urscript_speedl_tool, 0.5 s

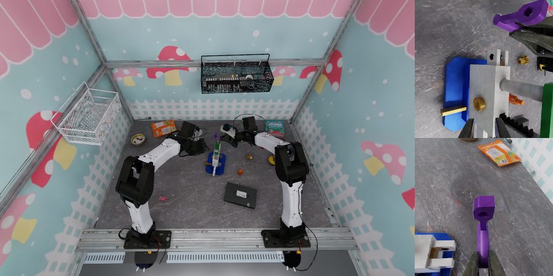R 87 767 616, -84 47 26, 20 -16 97, 11. L -3 749 521, 63 72 29, 77 -63 -10, 21. Camera 876, 0 78 63, 100 0 0

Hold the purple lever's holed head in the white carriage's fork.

speedl(in_tool([-0.066, -0.001, 0.008, 0.02, -0.02, -0.07]), a=5) # right
rq_move(255) # right
speedl(in_tool([0.000, 0.000, -0.001, 0.00, 0.01, 0.00]), a=5) # left
rq_move(199) # left
